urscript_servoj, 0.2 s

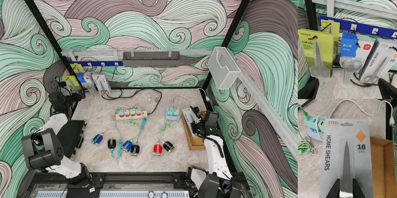R joints -17 62 43 -31 -12 -27, 297 -359 149, 67 2 -75, 19 -97 15, 19. L joints 20 92 60 22 21 -6, 485 424 269, 99 -1 -16, 2 -99 17, 95. Camera -108 -69 883, 64 1 -77, 0 -100 -1
servoj([-0.3009, 1.0771, 0.7428, -0.5359, -0.2048, -0.4721]) # right
rq_move(203) # right
servoj([0.3560, 1.5976, 1.0416, 0.3888, 0.3650, -0.1039]) # left
rq_move(2) # left

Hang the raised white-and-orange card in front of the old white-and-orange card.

servoj([-0.2606, 1.0346, 0.8094, -0.5441, -0.1908, -0.5392]) # right
rq_move(219) # right
servoj([0.2877, 1.4751, 0.9353, 0.4050, 0.2645, -0.2424]) # left
rq_move(0) # left
